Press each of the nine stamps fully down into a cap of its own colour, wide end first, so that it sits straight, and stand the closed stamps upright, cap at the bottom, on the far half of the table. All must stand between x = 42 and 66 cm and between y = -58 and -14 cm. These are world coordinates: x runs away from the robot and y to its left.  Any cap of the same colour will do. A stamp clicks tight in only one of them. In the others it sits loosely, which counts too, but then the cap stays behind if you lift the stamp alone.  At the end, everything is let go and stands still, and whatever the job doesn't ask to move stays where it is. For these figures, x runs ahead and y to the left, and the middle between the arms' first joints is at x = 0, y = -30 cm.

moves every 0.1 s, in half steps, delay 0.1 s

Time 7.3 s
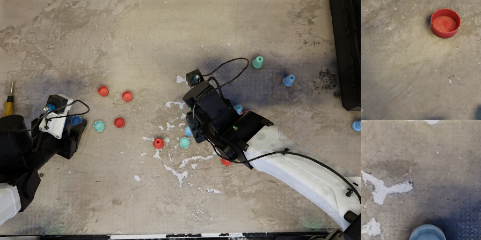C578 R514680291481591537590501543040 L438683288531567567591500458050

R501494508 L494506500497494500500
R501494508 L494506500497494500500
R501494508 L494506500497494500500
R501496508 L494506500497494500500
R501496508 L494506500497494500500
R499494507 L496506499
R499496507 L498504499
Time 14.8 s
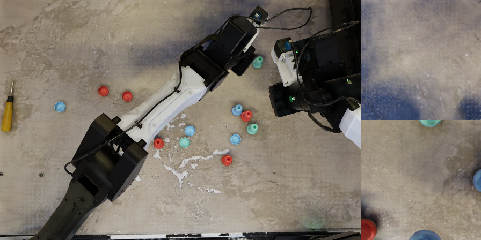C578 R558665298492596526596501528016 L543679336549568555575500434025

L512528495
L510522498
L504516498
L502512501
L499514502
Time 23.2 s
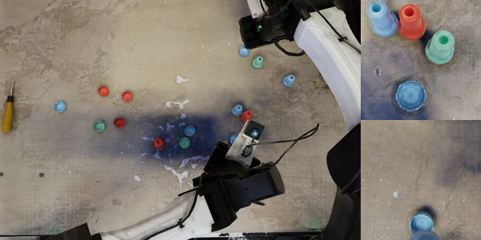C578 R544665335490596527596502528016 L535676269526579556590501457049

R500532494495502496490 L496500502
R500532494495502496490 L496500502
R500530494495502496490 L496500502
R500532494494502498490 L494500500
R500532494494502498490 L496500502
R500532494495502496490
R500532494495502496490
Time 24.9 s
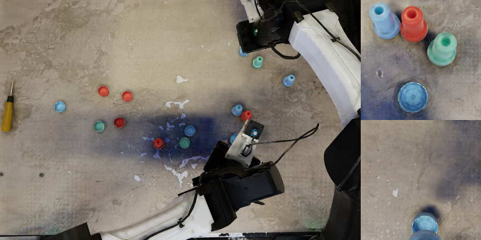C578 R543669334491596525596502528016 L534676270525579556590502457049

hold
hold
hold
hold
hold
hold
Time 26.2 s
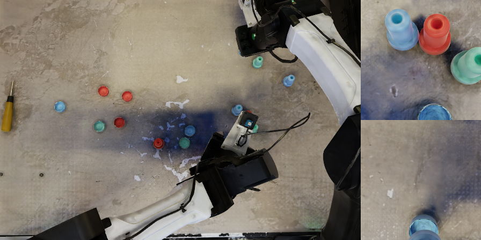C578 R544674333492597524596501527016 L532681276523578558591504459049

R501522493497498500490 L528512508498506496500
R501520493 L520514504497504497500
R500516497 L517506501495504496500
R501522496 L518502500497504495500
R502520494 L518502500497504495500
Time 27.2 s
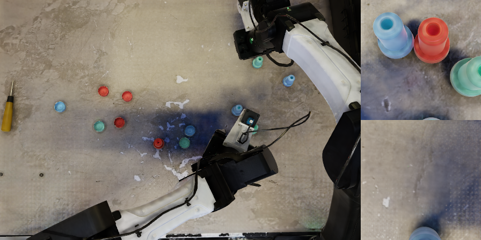C578 R543678334492596525596501527016 L534684277524578558591504458049

R498514509503498503490 L515502497
R497514510506498502490 L515502497
R498516509507498504490 L515502497
R499516507510500503490 L515502497
R499520504512500505490 L513504498
R500524500512498505490 L507506498
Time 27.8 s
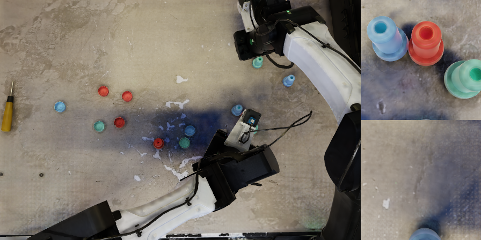C578 R543678334491596528596501527016 L535683277525578557590502457049

R502532491510498503490 L501506498
R504540483507498504490
R508550472502500501490
R510556464493500499490
R512562458487498497490
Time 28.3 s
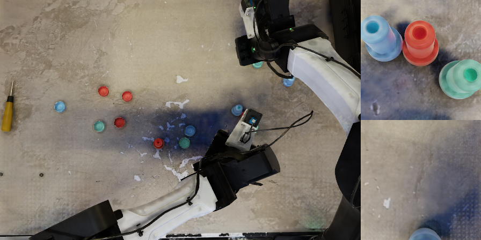C578 R544678333488592538596501528016 L536684277526579556590501457049

R513564456483498496490
R514568452478500495490
R515572448474500494490
R517576443472500492490
R516580440470500493490
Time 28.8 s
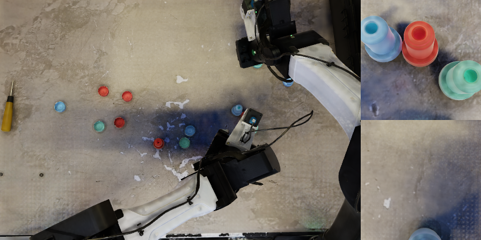C578 R544678333487590541596501528016 L536684277526579556590501457049

R517584436468500491490
R518588432465500492490
R518588432465498492490
R520588433465500492490
R519586435465500492490
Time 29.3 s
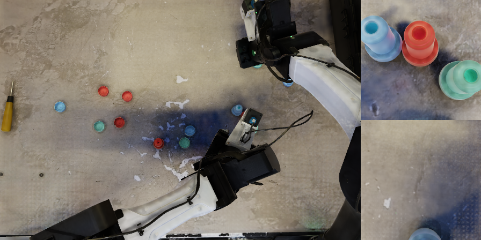C578 R544678333487590541596501528016 L536684277526579556590501457049

R519586435465500492490
R519586435467500493490
R519586435467498493490
R519586435465500492490
R519586435467500490490
R520586436467500490490
R513564451474500494490 L500500500500500500467
R509540468483500496490 L500500500500500500467
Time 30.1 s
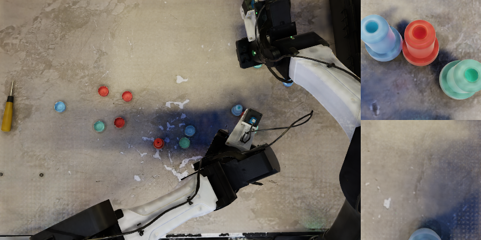C578 R544678333487590541596501528016 L536684277526579556590501457042

R504518483491500498490 L500500500500500500483
R500498494497500500490 L500500500500500500492
R500498494497500500514 L500500500500500500492
R500498494497500500512 L500500500500500500492
R500500494497500500510
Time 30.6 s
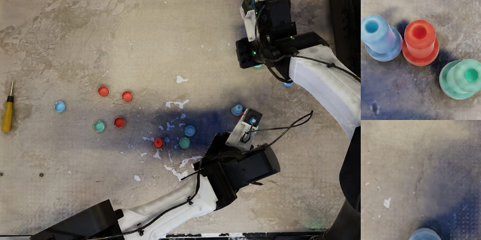C578 R544678333487590541596501528023 L536684277526579556590501457025

R501498496
hold
hold
R500472497
R501446496
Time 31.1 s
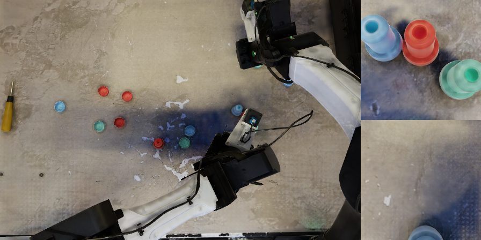C578 R544679332487591540596501528028 L536684277526579556590501457025

R511418491502500501512
R519392487504502501512
R523388485506502502507
R541400477510502503500 L500478500
R561424468510502503500 L500458500
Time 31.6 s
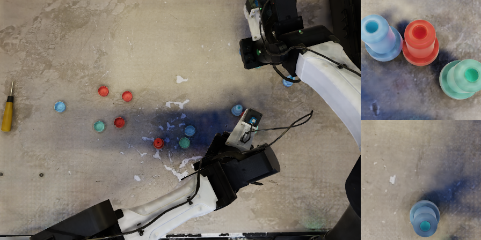C578 R545671329488592537596501527039 L536684277525579556590502457025

R573448457506502502500 L500444500
R574462453 L497428519501502498490
R568466453506496502500 L493414539503506497490
R559468455507496504500 L493406549504508495490
R552462466510496503500 L490420565504510493490
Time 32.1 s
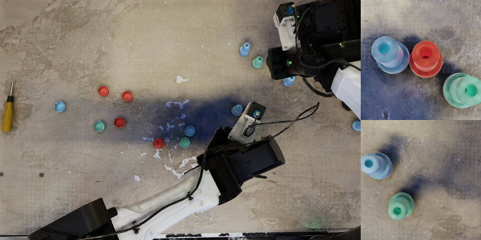C578 R560667319491593536598501522039 L535679281524580555590503456025

R546460473513494503500 L490440570502512494490
R545462475513494503500 L491460573501516496490
R539466478513494503500 L492470577503516497490
R534470482513494503500 L497484578501518498490
R527474484513492503500 L496500576500520500490
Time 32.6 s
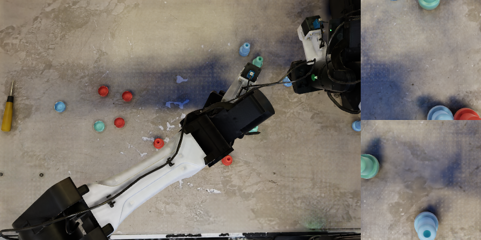C578 R571665312492593537598501520039 L532669298528578555588501453025

R517482489513492503500 L495510574496520502490
R508486494514494502500 L493510573496520502490
R500490500516494503500 L495504571496520502490
R496492505513494503500 L499496570499520502490
R494492510513494503500 L502492569500520500490
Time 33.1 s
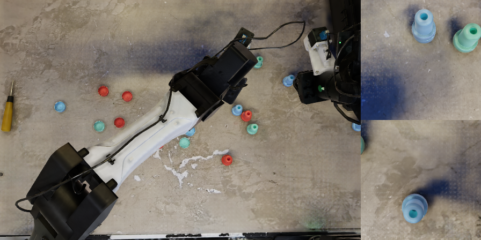C578 R574669307491593536598501520039 L529670317532579552585501447025

R491490514513494503500 L504492564498518499490
R490498512512494502500 L512502557498518499490
R489504509510496503500 L517514551498518499490
R492500509509496502500 L529522537503516497490
R492496509507496504500 L536524523504516495490
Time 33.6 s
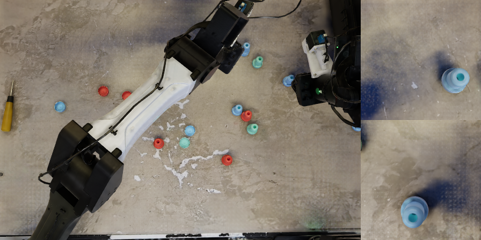C578 R574671307491592539598501521039 L530669333537577552581501441025

R494490510507496504500 L530532505500512497490
R494492510506496502500 L527532499500510497490
R494492508506496502500 L521530494498506499490
R494492508506496502500 L519522496
R494492508506496502500 L518518497
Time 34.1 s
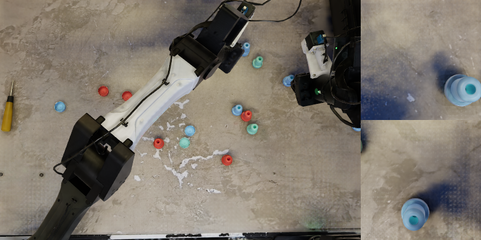C578 R574671308491591539598501521039 L532677334538579548578501438025

R495492506506496502500 L517512499501504496490
R495492506505496504500 L517512499
R493492505505496504500 L517518496
R493492505505496504500 L517520496500504497490
R493492505503496503500 L514524493
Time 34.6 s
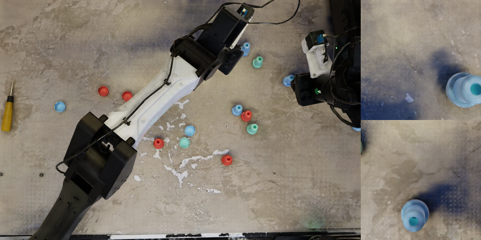C578 R574671308491591540598500521039 L532680335537579548578501437025

R493492505505496504500 L514524493
R493492505505496504500 L514516493
R493492505503496503500 L515510494
R493492505503496503500 L515510494
R493492505503496503500 L514512493
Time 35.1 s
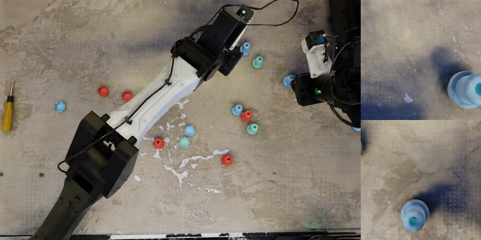C578 R574671308491591540598501521039 L532681335537580548578501437025

R493492505505496504500 L514512493
R493492505505496504500 L514510493
R495492506503496503500 L514512493
R496492505 L514512493
R496492505 L514512493
R496492505 L514512493
R496492505 L514512493
R496492505 L514512493
R496492505 L514512493
R498492506 L512512492
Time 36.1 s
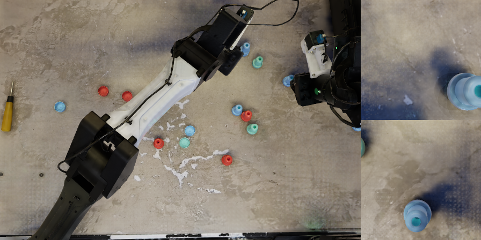C578 R573671308490591540598501521039 L532681335538579548578501437025

R499492504 L509510492
R500492506 L508506494
R500494506 L508502494
R500492506 L507502495
R500492506 L507502495
R500492506 L507502495
R500494506 L507502495
R500492506 L507502495
R500494506 L507502495
R500494506 L507502495
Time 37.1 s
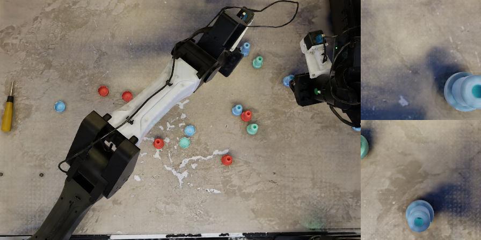C578 R573671308489591540597502522039 L533683334538579547577500437025

R500492506 L505502497
R500494506
R500494506
R500494506
R500494506
R497508510 L500506500
R491520514 L500512500
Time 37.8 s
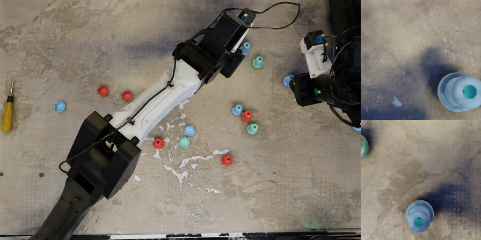C578 R573671308489591540597502522039 L534683334539579547577500436025

R490530515 L498516499
R490534512 L498512499499500502514
R495532509 L500508500499500502513
R498528506 L500502503500500500509
R499528504
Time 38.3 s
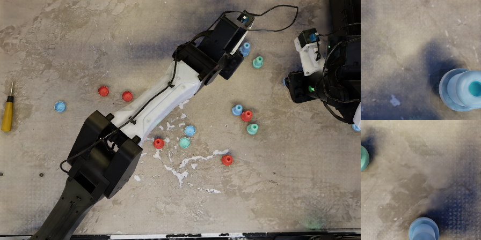C578 R571674311489590541597501524039 L534685333539580547577500436037

R499530502 L500496503
R499530502 L502496501
R500528500 L500496503
R501524496 L500496503
R501518493 L502496501
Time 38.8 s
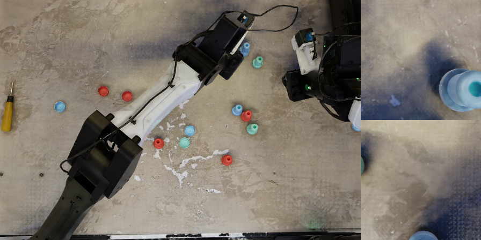C578 R571677313488590542597501524039 L534685333539580547577500436037

R501516493 L502496501
R502516491 L500496503
R501518490 L500496503
R501518490 L502496501
R501518490 L502496501
R502518488 L500496503
R502518488 L500496503
R503516490 L502496501
R502512491 L500496503
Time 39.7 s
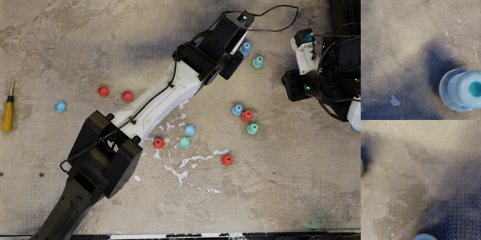C578 R571677313488590542597501524039 L534685333539580547577500436037

R502512491 L500496503
R502512491 L502496501
R504512493 L500496503
R502512491 L502496501
R502512491 L502496501
R504512493 L500496503
R504512493 L500496503
R504512493 L502496501
R504512493 L502496501
R504512493 L500496503
R504512493 L502496501
R502508494 L500496503
R503502497 L502496501
L502496501
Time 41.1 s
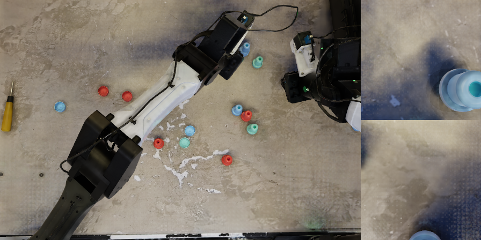C578 R571679312489591540597502523039 L534685333539580547577500436037

L500496503
R502500501501502498469 L497470497
R502500501501502498469 L492442494
R500500500501500498483 L486418480500496500513
R500500500501500498493 L479394466499490502513
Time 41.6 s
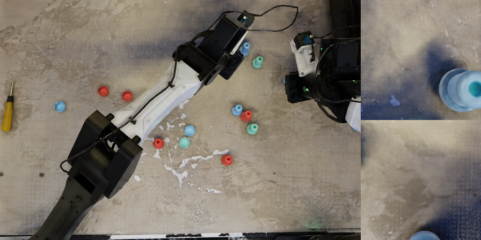C578 R571679312489591541597502522017 L533685333538580546577500436040

R500498500501500498493 L477380462500488500507
R500478500500500500493 L474384447503484497500
R500460500 L466404435503480497500
R500444500 L459430428501478498500
R493418505500498500490 L465440433505476497500
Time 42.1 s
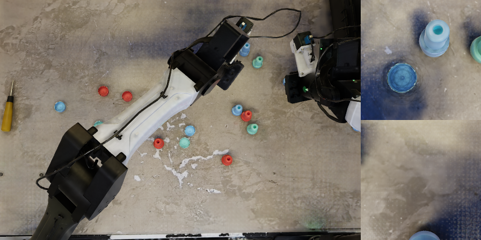C578 R571679312489591539597502522017 L529676321534584543579500439049

R485396511501496498490 L466442438507474495500
R480388512501494498490 L468440442508474494500
R457414514496494499490 L470436443509472492500
R442444513490494497490 L468436442511472493500
R430468514487494497490 L465440442511472493500
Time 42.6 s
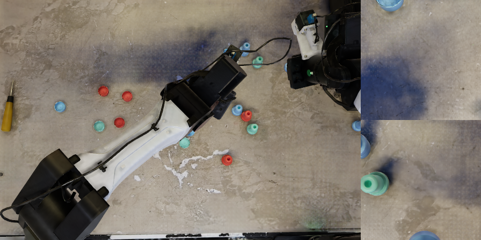C578 R566664317488591540597501526016 L522676304527586543585501447049

R429492516483494496490 L464444441510472495500
R433504517481496494490 L462448439508472494500
R438500521484498494490 L463450442508472494500
R438490524485498496490 L461454438507472495500
R440484525488498495490 L459456437507470495500
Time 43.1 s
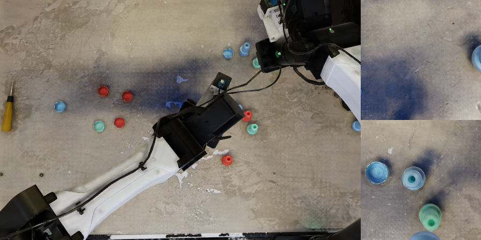C578 R549662323487593533595502532016 L517674288521587545589501455049

R445480524490498497490 L458460435505470497500
R451486521490498497490 L452462433504470498500
R453490518490498497490 L449466430504470501500
R468494510491498495490 L451468446504472501500
R477502509493498496490 L450474450504474501500
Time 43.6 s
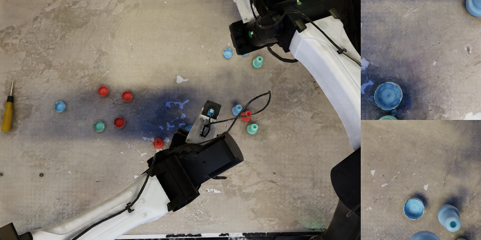C578 R536660331486594530593502535016 L512672272517587547594500465049

R482506509493498496490 L448478456504474501500
R491504508494500498490 L452478470506478502500
R496520502493500496490 L459484489506480502500
R504528493491500495490 L464490506506482502500
R502530494493500496490 L463494510506484502500
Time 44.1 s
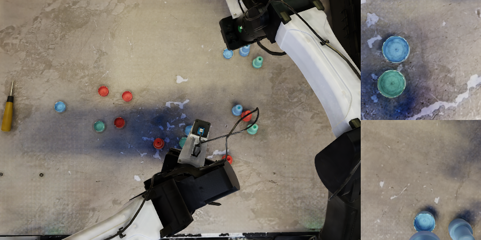C578 R532662334486595528593503537016 L508673264513587547596501472049

R504532493493500496490 L469492515506486502500
R504530493493500496490 L475488521508488499500
R504530493495500496490 L481486526508490499500
R502528494 L481488523508490499500
R502524494497500497490 L482488521507492501500
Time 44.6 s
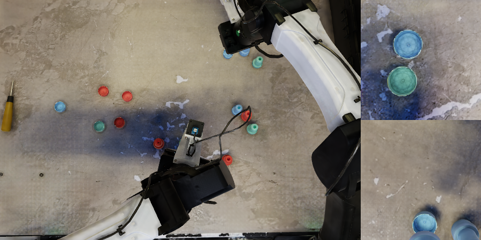C578 R533667333488596524593503536016 L506675265511587547597501475049

R500512500 L482492521507492501500
R500504503 L479496524506494502500
R502504501 L479498522505494504500
R502504501 L480498517505494504500
R503504500 L483496511503496505500
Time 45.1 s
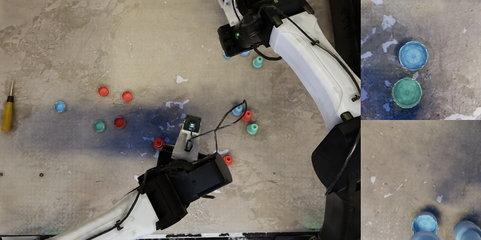C578 R533669332488596524593503536016 L505676267512587548597499477049

R503504500 L484496510503496505500
R501504498 L482494509503496505500
R501504498 L482494509503496505500
R501504498 L485494508503496505500
R501504498 L484494510503496505500
R501504498 L484494507503496505500
R501504498 L485492508505496504500
R503504500 L484492510505496504500
R501504498 L484492510505496504500
R501504498 L482492509503496505500
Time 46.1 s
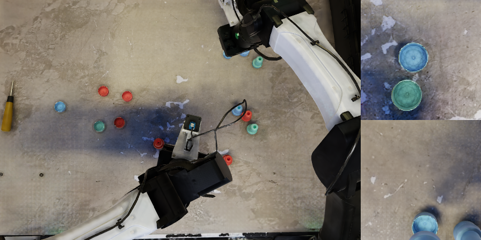C578 R533669332488596524593503536016 L505676267512587549597499477049

L482492509503496505500
L482492509503496505500
L482492509503496505500
L482492509503496505500
L482492509503496505500
L484492507503496505500
L485492506503496505500
L490492502
L493492502
